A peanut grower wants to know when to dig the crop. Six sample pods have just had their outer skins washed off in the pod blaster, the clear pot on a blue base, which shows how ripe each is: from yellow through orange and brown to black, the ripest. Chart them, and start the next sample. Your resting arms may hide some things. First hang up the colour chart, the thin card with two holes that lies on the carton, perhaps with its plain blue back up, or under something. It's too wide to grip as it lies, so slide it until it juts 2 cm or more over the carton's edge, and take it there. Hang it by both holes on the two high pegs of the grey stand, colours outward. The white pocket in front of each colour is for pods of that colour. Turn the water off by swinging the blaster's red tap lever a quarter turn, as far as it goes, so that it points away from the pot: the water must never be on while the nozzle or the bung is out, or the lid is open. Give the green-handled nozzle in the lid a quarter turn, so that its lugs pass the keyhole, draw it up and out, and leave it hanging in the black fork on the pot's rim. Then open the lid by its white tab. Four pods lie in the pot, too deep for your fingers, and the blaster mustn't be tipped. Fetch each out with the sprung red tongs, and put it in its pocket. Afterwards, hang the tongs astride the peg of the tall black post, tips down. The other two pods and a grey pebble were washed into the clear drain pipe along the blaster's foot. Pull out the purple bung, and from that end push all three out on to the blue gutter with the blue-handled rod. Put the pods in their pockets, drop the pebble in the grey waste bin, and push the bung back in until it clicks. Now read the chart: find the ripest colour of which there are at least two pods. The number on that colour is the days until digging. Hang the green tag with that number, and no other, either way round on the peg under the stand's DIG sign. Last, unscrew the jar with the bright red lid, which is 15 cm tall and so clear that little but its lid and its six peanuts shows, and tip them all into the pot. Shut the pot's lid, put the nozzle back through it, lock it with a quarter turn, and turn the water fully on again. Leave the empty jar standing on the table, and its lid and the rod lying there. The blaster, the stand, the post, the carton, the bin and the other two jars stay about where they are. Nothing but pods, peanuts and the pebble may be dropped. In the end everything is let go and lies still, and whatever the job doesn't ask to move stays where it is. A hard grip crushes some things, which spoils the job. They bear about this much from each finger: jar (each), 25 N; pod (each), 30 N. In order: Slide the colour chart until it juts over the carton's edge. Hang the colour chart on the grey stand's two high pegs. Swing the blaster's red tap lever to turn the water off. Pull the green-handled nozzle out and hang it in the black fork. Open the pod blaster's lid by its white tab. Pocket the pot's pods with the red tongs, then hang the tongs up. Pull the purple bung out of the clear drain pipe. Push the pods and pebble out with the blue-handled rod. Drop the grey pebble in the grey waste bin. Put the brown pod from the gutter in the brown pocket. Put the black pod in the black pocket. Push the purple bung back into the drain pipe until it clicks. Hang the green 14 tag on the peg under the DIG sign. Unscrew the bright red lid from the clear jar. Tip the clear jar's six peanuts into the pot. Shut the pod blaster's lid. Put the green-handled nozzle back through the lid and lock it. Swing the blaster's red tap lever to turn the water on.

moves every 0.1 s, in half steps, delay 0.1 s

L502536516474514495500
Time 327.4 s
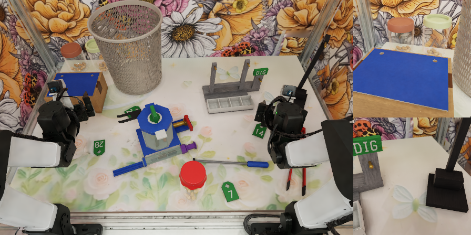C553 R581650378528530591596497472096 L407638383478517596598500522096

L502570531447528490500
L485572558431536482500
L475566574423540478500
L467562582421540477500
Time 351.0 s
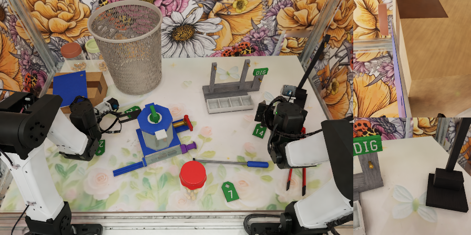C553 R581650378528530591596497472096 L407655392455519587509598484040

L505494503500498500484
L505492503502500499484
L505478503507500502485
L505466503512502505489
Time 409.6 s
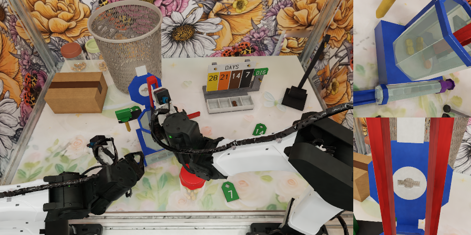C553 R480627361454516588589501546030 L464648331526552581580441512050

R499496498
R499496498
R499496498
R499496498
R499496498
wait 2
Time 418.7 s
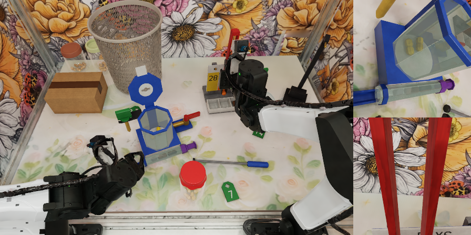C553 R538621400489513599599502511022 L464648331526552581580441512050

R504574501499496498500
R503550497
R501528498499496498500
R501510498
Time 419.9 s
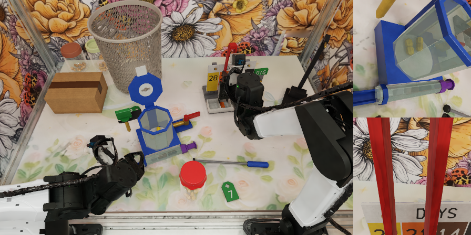C553 R538632400487515598599502513029 L464648331526552581580441512050

R502514499496500499500
R501520498493500498500
R505496495491502496500
R507472494486504496500
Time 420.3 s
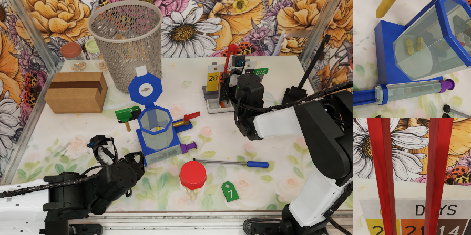C553 R538633400487516598599501513029 L464648331526552581580441512050

R481436476488504495500
R451400460495504497500
R417388440502500499500
R392398427502496499500
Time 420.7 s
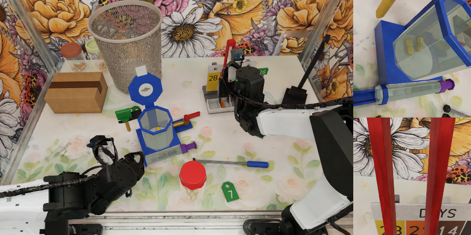C553 R537628398487520597599500513029 L464648331526552581580441512050

R390418421498496501500
R395426422496498499500
R399422421496500499500
R399416421498500501500
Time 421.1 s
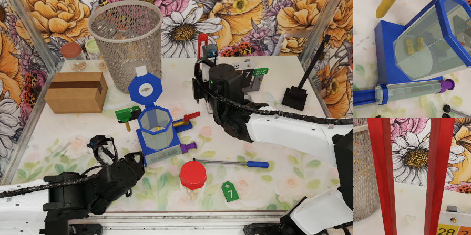C553 R512613385476518595597498524029 L464648331526552581580441512050

R401410420501498502500
R402410419501498504500
R397412423502496508500
R390420425503494512500
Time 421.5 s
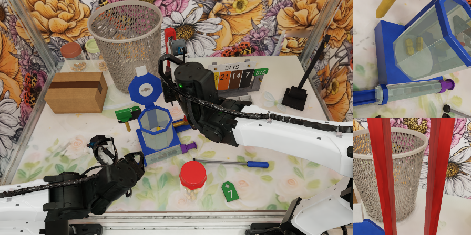C553 R491599371468515593594500533029 L464648331526552581580441512050

R419486450504498513500
R453542474504500513500
R489594497503506510500
R500612506502506508500
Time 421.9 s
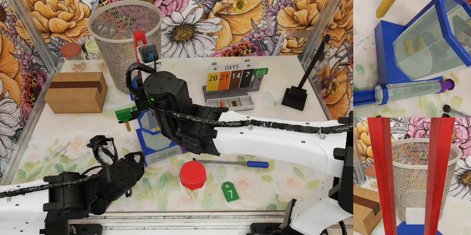C553 R476598363460512591592503540029 L464648331526552581580441512050

R501600512502506508500
R502582516502506508500
R506560521502506506500
R508556523499506502500
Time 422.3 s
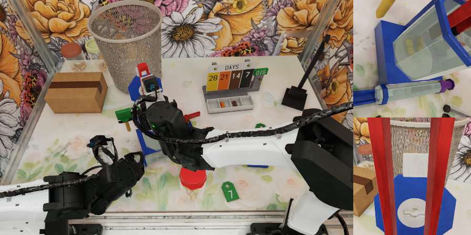C553 R476620364462515591592500539029 L464648331526552581580441512050

R506530515
R502510506
R500494500
R500492500
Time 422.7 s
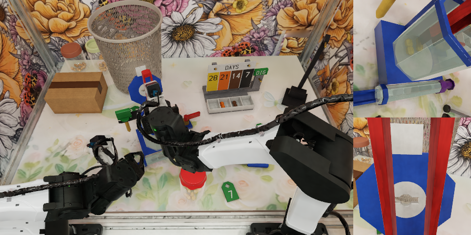C553 R477626366464516592593499537029 L464648331526552581580441512050

R502494499
R502496499
hold
hold
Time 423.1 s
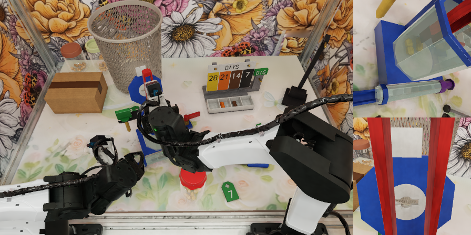C553 R477626367464515592593501537029 L464648331526552581580441512050

hold
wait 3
R499506502502500501500
R499514504504500505500
R499532504
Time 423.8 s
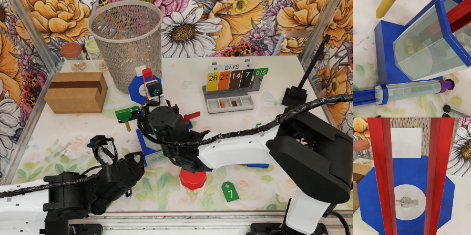C553 R477625367464515592593502537029 L464648331526552581580441512050

R499552504500500500500
R501550504498500494500
R501534504
R501514504
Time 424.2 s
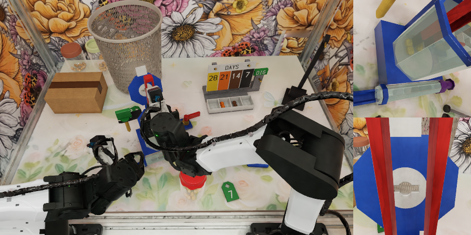C553 R477631367464514592593502536029 L464648331526552581580441512050

R501516504
R501516504
R501518502
R502518501
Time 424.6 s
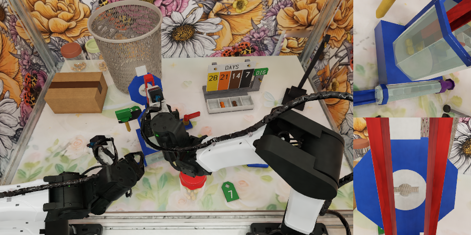C553 R477630367464514592593503536029 L464648331526552581580441512050

R503518503
R502518501
R501516502496500495493
R499514498496500495493
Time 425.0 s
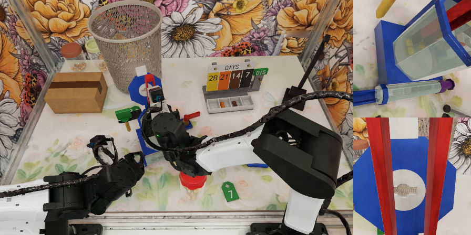C553 R477631367464513592593503536027 L464648331526552581580441512050

R499512498496500495495
R499506498
hold
R499496498
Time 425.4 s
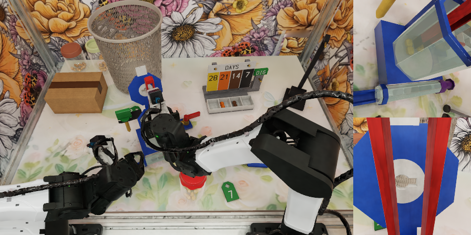C553 R478633367464515592593501536024 L464648331526552581580441512050

R500494500501500502493
R500494500501500502493
R500494500501500502494
R500494500501500502494
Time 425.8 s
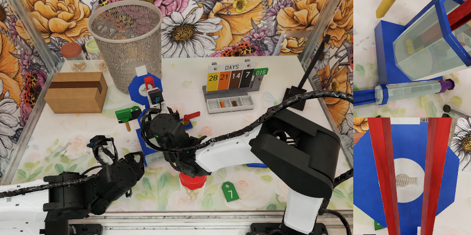C553 R477633367464516592593501536022 L464648331526552581580441512050

R500494500501500502494
R500494500501500502504
R500494500
R500494500
R500494500
R500496500
R500496500
R500496500
R500496500
R500496500
R500496500
R500496500
R500496500
R500496500
R503484495498500494500
R508474492494502487500
R509444481494502487500
R507416475495502489500
R503390472498502494500
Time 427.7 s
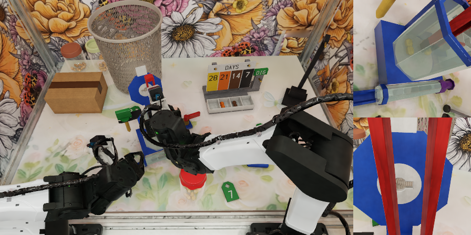C553 R479629366465519592593498536022 L464648331526552581580441512050

R499380475
R502386485498502494500
R502394491498502494500
R505410495498504494500
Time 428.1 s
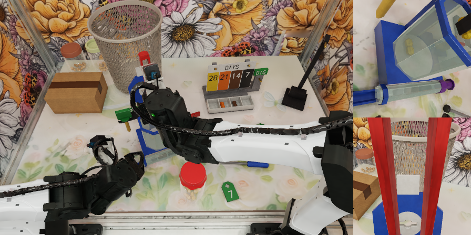C553 R478607363463517591593500537022 L464648331526552581580441512050

R503418495499504496500
R501426496500502500500
R500428494503502503500
R500450494
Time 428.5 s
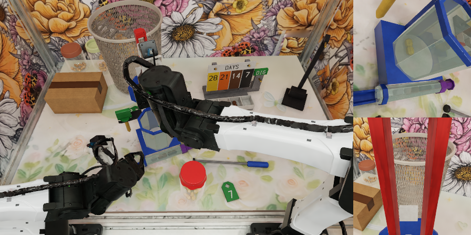C553 R478594363463516592593501537022 L464648331526552581580441512050

R500470494
R501484496
R501488496
R499486496
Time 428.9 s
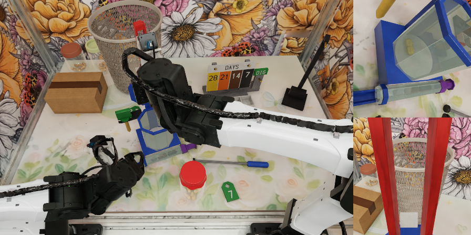C553 R478591363463516592593501537022 L464648331526552581580441512050

R499484496
R499484496
R502488499
R502494499
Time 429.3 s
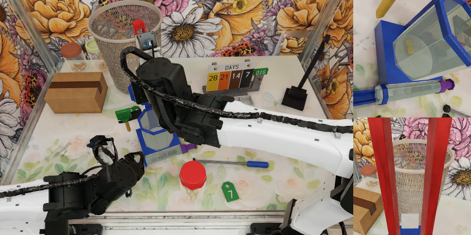C553 R478589362463515592593502537022 L464648331526552581580441512050

hold
hold
hold
hold
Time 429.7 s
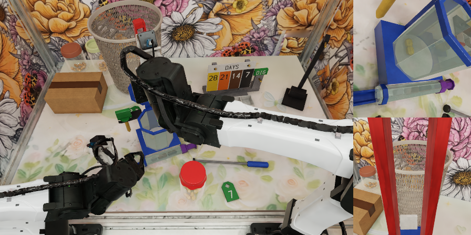C553 R478589362464515592593502536022 L464648331526552581580441512050

R515504515503500503500
R531510531504500507500
R563532555506504507500
R587554573505506505500
R599570584505508503500
R599572584505506503500
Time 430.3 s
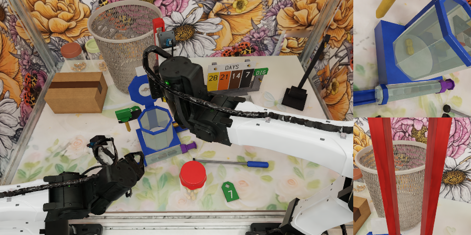C553 R489594370470513594595503530022 L464648331526552581580441512050

R596568581507506504500
R598566581507504504500
R598564581507504504500
R596570581507506502500
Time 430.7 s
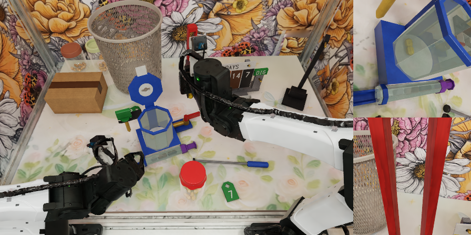C553 R508605384479513597598503521022 L464648331526552581580441512050

R586578576506506500500
R578588569504506499500
R553594547501502498500
R533594530502500499500
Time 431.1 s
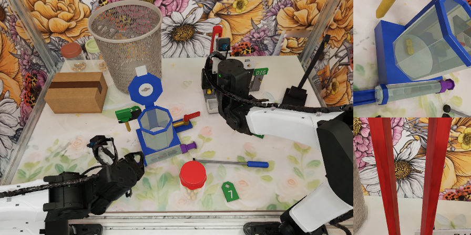C553 R525615396488511599599503512022 L464648331526552581580441512050

R512594511499496498500
R501594504495494497500
R500570500495494497500
R501550498495496497500
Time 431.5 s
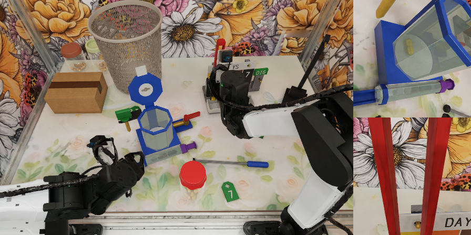C553 R528628399490513599599502510022 L464648331526552581580441512050

R501534498497496497500
R503532497497496497500
R504536499495496497514
R503536497495496497506
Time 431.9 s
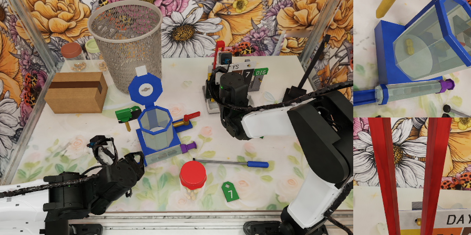C553 R528628399489512599599503511024 L464648331526552581580441512050

R503538497495496495500
R503538497495496495494
R501534498495496495500
R502522499
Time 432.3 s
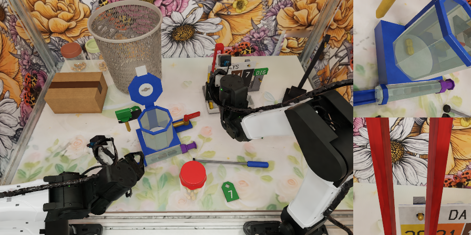C553 R528631398488514598599502512029 L464648331526552581580441512050

R502504501
R504504501498500499500
R504514499493502498500
R503494495491500496500
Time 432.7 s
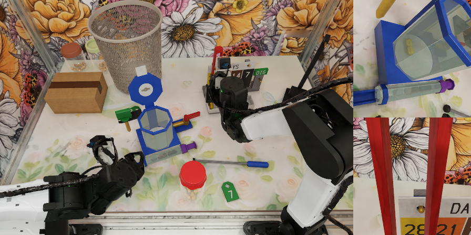C553 R528633398487515598599501513029 L464648331526552581580441512050

R502474493486500494500
R477436477488492495500
R454400461493486496500
R421382441498476501500
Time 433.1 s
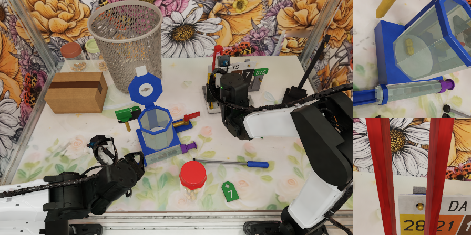C553 R528630397487520597599499514029 L464648331526552581580441512050

R395386424500468500500
R384406414498464499500
R388420411495464497500
R390422411495464497500
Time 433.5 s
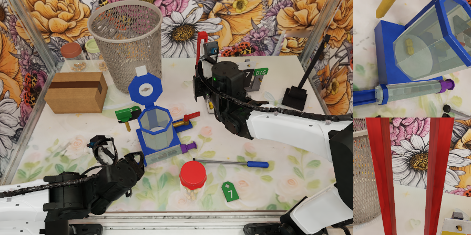C553 R512613387470517594595500530029 L464648331526552581580441512050

R389416409497464497500
R388408407500464500500
R388404405503464503500
R393420410507466509500
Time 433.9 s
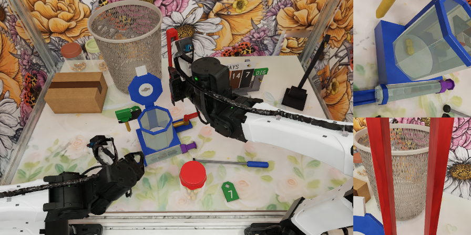C553 R492602374452517586587500549029 L464648331526552581580441512050

R399434416510468512500
R433490446508478512500
R459532474508490514500
R481576493507498510500
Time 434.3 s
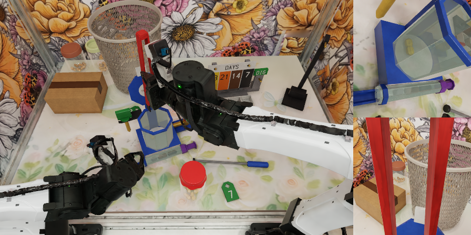C553 R477596363438511578578502562029 L464648331526552581580441512050

R489604497504500505500
R482596497501500504500
R479574498502500506500
R476554496502500506500
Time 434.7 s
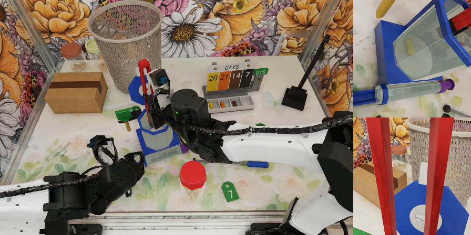C553 R476617363438515577578501563029 L464648331526552581580441512050

R480552495501500502500
R486528494
R492508494
R494490493
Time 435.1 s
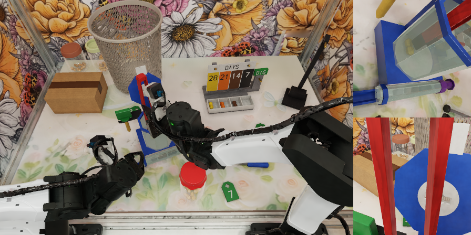C553 R473627363437517576577500564029 L464648331526552581580441512050

R496488495
R496492495
R498494494
R498496494
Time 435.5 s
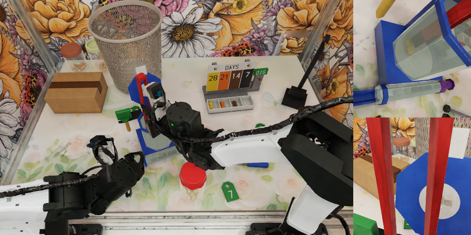C553 R473626363437515576577501564029 L464648331526552581580441512050

R499496498
R502496499
R502496501
R500496500
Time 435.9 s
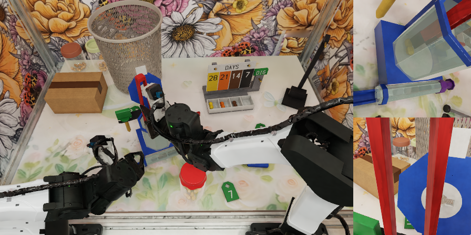C553 R473626362438515577578501563029 L464648331526552581580441512050

hold
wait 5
R499504502501508504500
R497512505502516506500
R495532504501512504500
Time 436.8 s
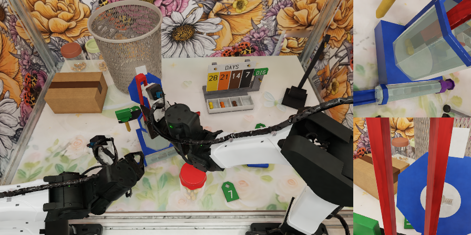C553 R473625362439514578579501562029 L464648331526552581580441512050

R493552504500506500500
R498548507
R503538503497502497500
R505522503
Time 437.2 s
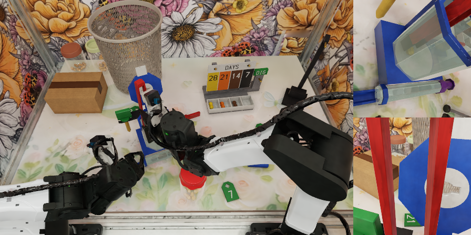C553 R471631362441514579580502560029 L464648331526552581580441512050

R502516501
R502516501
R503516503
R502516501
R502516501
R502514501
R502514501499500498493
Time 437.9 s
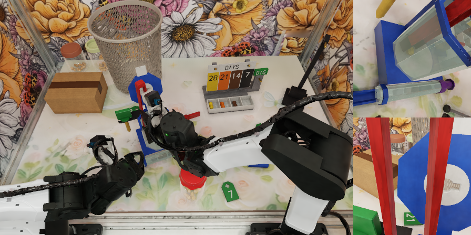C553 R471631362441514580581502559029 L464648331526552581580441512050

R502512501499500498493
R502506501499500498495
hold
hold
